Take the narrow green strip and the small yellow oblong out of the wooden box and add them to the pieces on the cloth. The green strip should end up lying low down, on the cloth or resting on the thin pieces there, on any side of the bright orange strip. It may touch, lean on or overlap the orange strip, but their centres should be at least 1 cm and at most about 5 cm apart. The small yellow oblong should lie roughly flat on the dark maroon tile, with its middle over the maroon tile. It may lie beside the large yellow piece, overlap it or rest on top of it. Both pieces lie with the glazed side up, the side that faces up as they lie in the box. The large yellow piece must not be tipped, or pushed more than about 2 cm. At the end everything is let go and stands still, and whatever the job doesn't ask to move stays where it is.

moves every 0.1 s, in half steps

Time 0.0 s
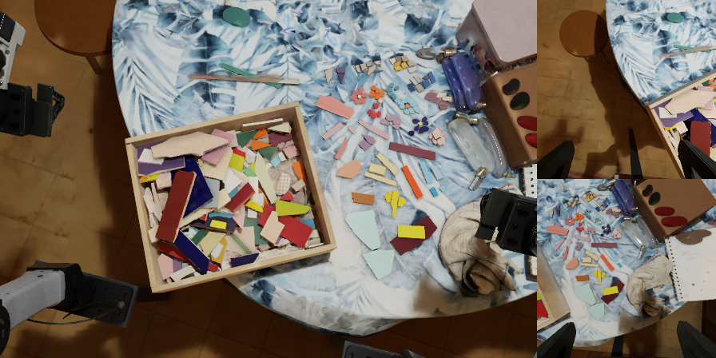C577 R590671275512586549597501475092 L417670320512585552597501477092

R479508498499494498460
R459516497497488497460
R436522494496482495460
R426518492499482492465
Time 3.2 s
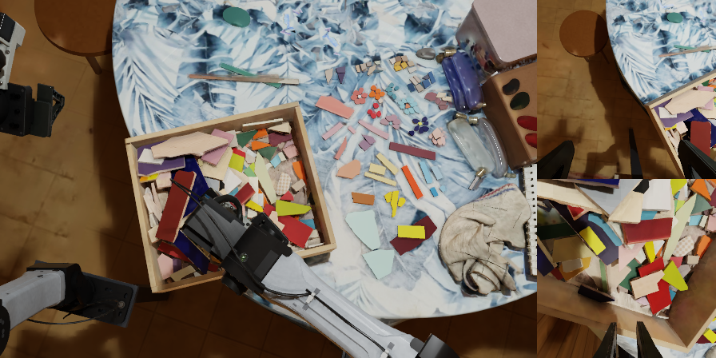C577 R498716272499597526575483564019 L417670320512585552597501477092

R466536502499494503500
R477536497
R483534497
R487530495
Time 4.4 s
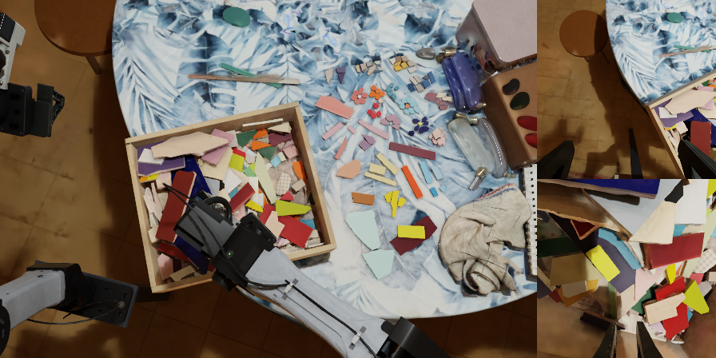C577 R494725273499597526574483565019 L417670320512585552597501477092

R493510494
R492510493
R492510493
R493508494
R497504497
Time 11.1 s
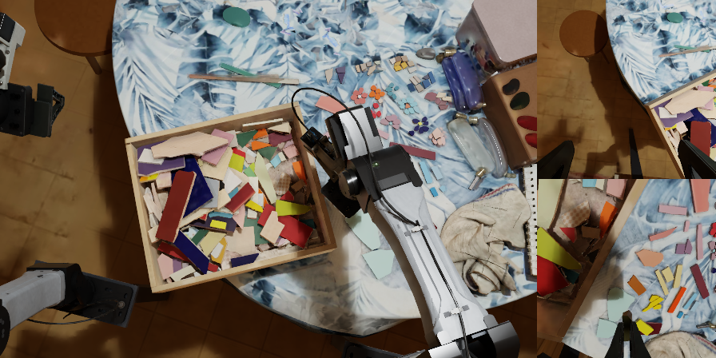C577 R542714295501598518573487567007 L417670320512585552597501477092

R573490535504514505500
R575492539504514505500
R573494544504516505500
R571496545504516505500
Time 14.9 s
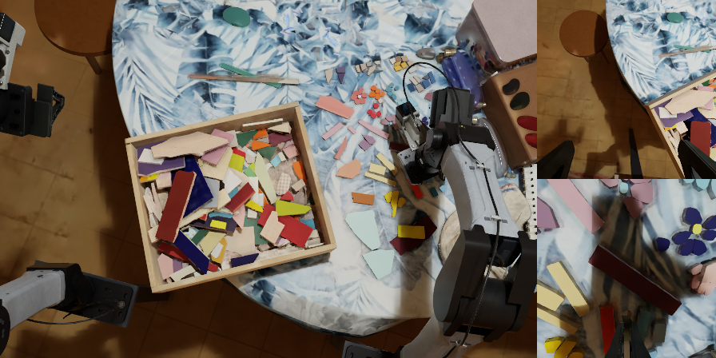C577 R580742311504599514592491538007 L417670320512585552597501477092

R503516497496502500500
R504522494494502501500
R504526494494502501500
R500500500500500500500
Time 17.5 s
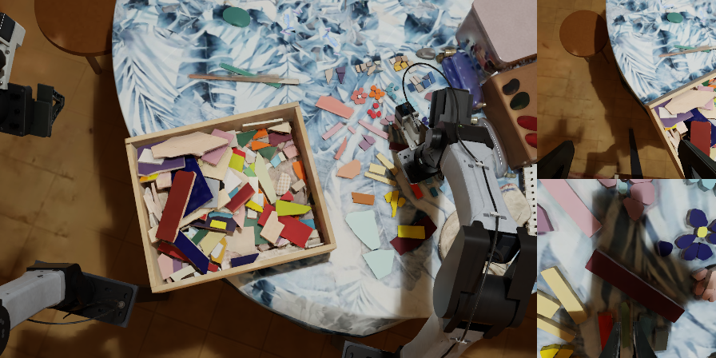C577 R580743312503599515592491538013 L417670320512585552597501477092

R505392515520500495500
R503368512517500494500
R491352515516490497500
R480340518516480497500
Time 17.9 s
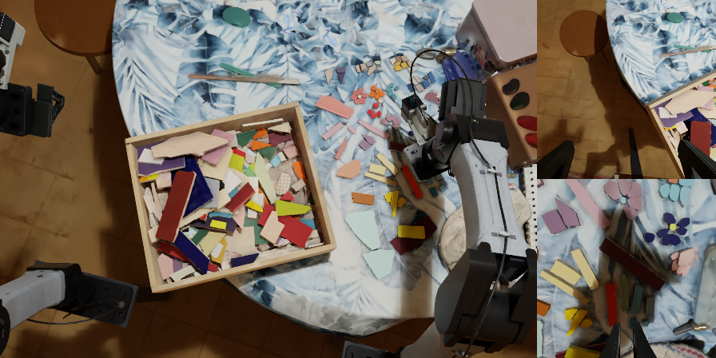C577 R580731310503599515592491539013 L417670320512585552597501477092

R451350507515472500507
R423366500515466500507
R404400491513466501500
R403426489514468502500
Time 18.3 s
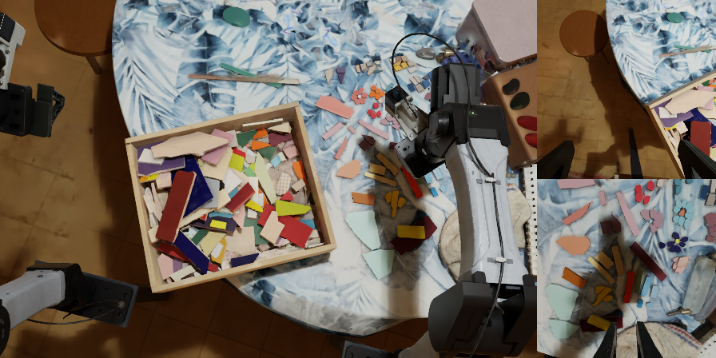C577 R569714309500599516584492554019 L417670320512585552597501477092

R414444484512474501500
R415454477510476502500
R414462471505476502500
R414470466503476503500
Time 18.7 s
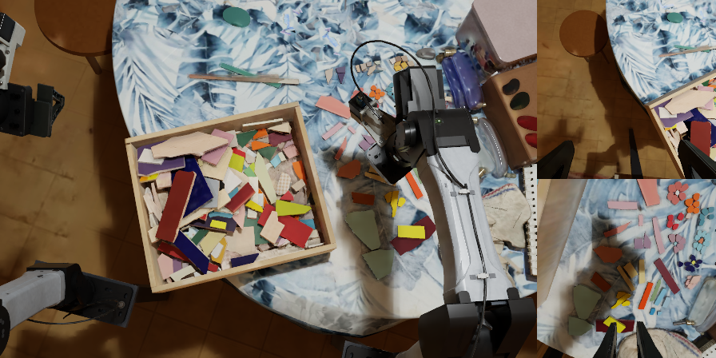C577 R556710307497599517576491565019 L417670320512585552597501477092

R415474464503478503500
R413476463503478503500
R417474463503480503500
R415474464504480505500
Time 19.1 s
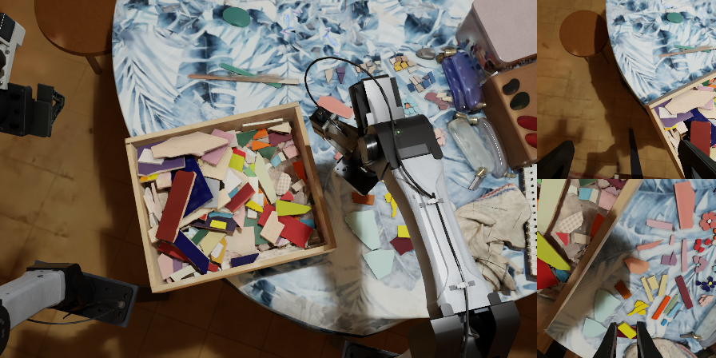C577 R542710303494599515566492575019 L417670320512585552597501477092

R416474461502482505500
R418474460502482504500
R417474463502482505500
R414472466502482505500
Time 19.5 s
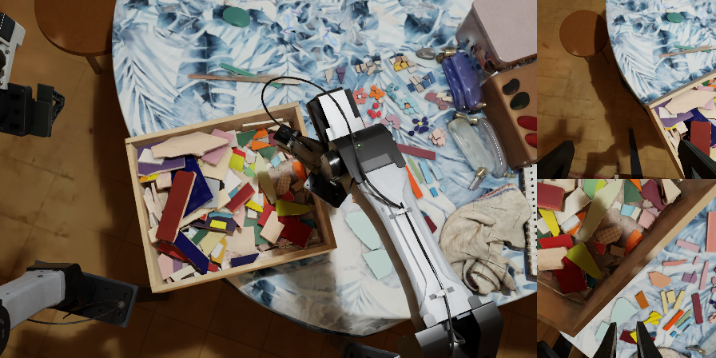C577 R529710297492599512556495583019 L417670320512585552597501477092

R416472470502482505500
R413470473505482506500
R410476477505482506500
R412482476501484506500
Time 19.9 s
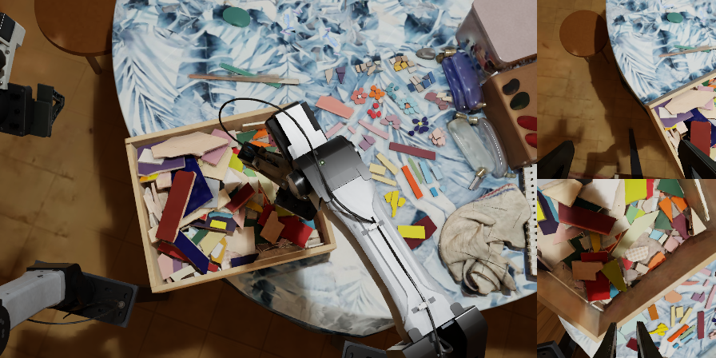C577 R516707292489599511545495589019 L417670320512585552597501477092

R412486476500482504500
R411488474500482504500
R411488474500482504500
R411494474498482505500
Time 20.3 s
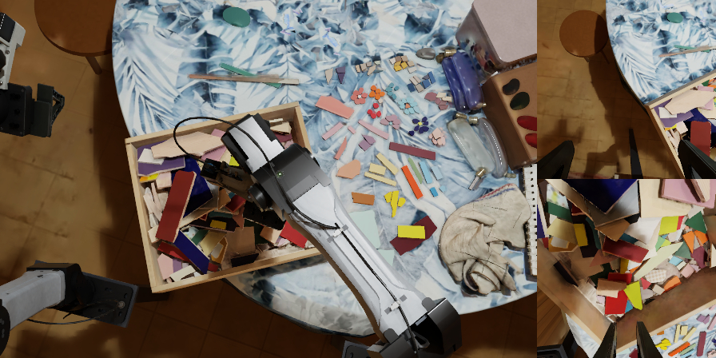C577 R504707289487599509535496594019 L417670320512585552597501477092

R411500474498482505500
R413504473497482503500
R423516476499488503500
R435524483
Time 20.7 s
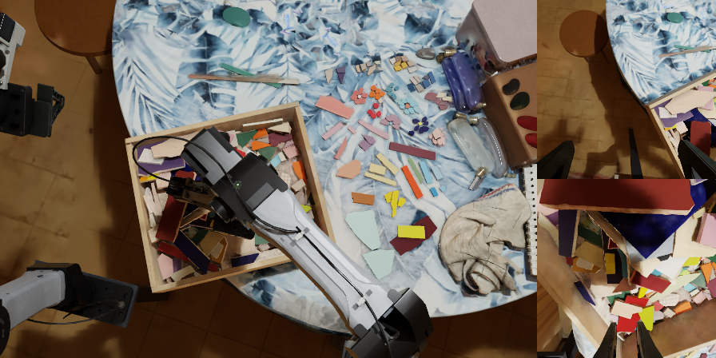C577 R490711285486599505524498597019 L417670320512585552597501477092

R447526489
R458526490
R466524489
R478526490
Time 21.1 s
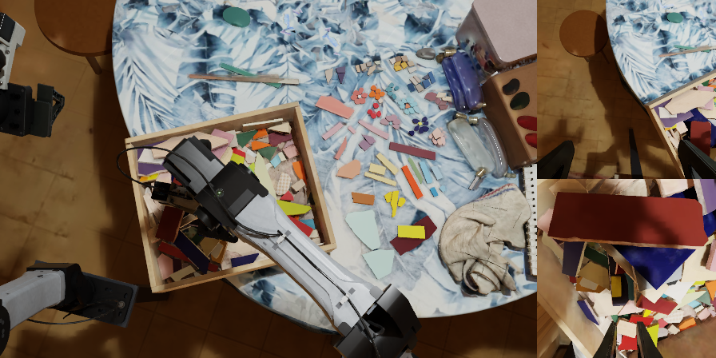C577 R484714284484598506524498597019 L417670320512585552597501477092

R487528491
R491528491
R491526491
R490526492
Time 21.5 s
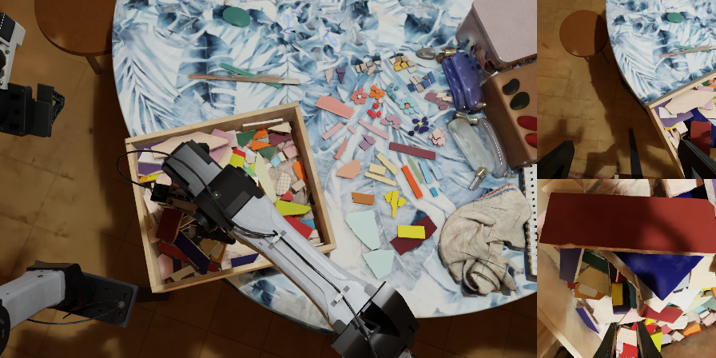C577 R483717284484598506524498597019 L417670320512585552597501477092

R490526492
R491524491
R494518492
R494512492
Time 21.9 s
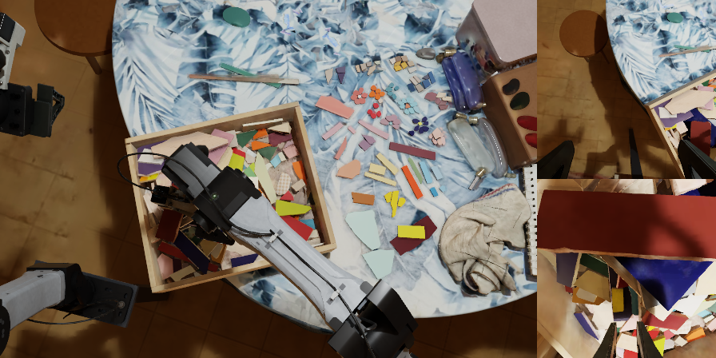C577 R482720284484599506524498597019 L417670320512585552597501477092

R492508493
R494508492
R495508494
R495508494
R496506495
